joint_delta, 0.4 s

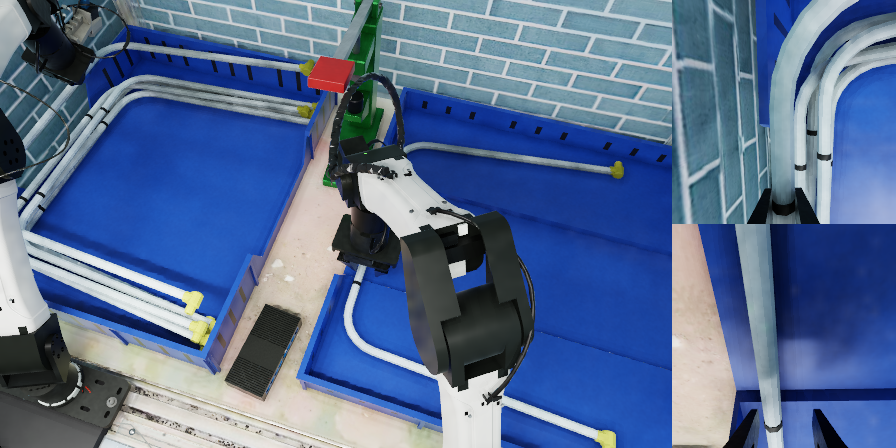R joints 34 119 89 -62 0 36, 314 -87 43, -4 -1 -100, -3 -100 1, 34. L joints 23 132 126 -59 -7 27, 495 532 137, 33 26 -91, -1 -96 -28, 13. Camera -63 -160 800, 50 17 -85, 29 -96 -1

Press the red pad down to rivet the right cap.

R506497500515508496501 L501496498502499498487
